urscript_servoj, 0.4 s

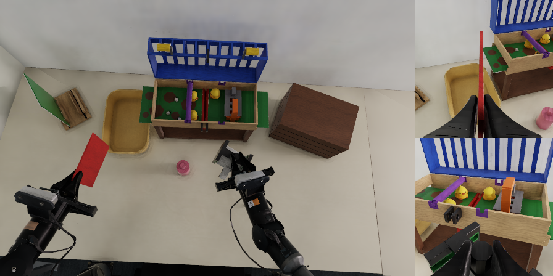R joints 35 80 -37 31 -29 -19, 364 -102 241, 90 35 -25, 34 -94 -8, 18. L joints 28 49 -46 -53 49 62, 275 290 333, 88 -21 -42, -23 -97 0, 4. Camera 195 -3 1002, 28 -2 -96, 5 -100 3
servoj([0.6064, 1.3927, -0.6417, 0.5384, -0.4976, -0.3360]) # right
rq_move(210) # right
servoj([0.4844, 0.8496, -0.7979, -0.9286, 0.8475, 1.0903]) # left
rq_move(245) # left

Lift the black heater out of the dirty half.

servoj([0.6186, 1.5872, -0.6025, 0.4866, -0.6926, -0.2518]) # right
rq_move(255) # right
rq_move(255) # left
